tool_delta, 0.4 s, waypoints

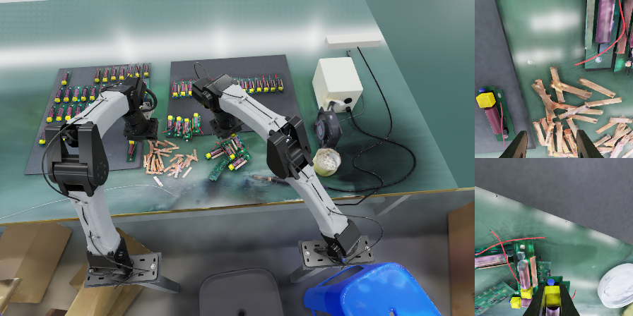R -25 788 531, 17 98 14, 87 -21 44, 15. L -316 807 523, 1 100 8, 100 -1 -3, 47. Camera 870, -1 87 48, 100 1 0

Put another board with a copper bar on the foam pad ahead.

R537603515507511516485 L480653473495505532507
